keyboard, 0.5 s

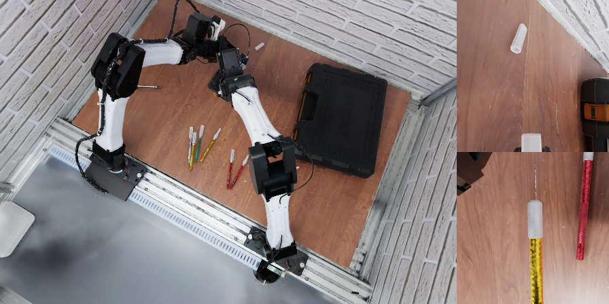R -34 814 454, -29 84 46, 79 48 -38, 6. L 20 831 606, 82 51 25, 56 -80 -20, 12. Camera 908, 0 97 26, 100 0 0

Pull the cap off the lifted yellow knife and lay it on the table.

R> s1 x6 L> a23 f3 w48 i8 j10 x12
